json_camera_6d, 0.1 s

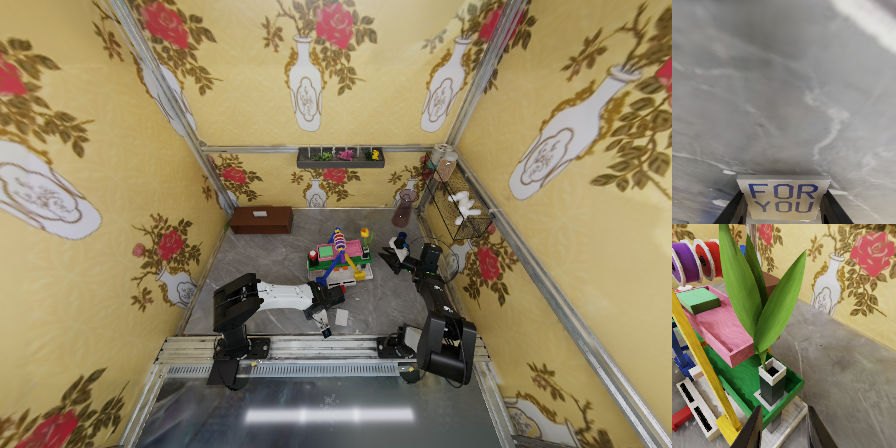R 195 116 817, -75 -31 59, 63 -63 46, 30. L -85 359 850, -9 46 88, -90 35 -28, 47. Camera 893, -1 -65 -76
{"right": {"position": [0.195, 0.116, 0.817], "rotation": [-0.225, -0.712, -0.665, 0.628, -0.628, 0.460], "gripper": 0.030}, "left": {"position": [-0.085, 0.359, 0.850], "rotation": [0.433, 0.815, -0.385, -0.897, 0.345, -0.277], "gripper": 0.047}}

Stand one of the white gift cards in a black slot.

{"right": {"position": [0.195, 0.116, 0.817], "rotation": [-0.225, -0.712, -0.665, 0.628, -0.628, 0.460], "gripper": 0.030}, "left": {"position": [-0.088, 0.338, 0.824], "rotation": [0.441, 0.811, -0.385, -0.895, 0.364, -0.257], "gripper": 0.002}}
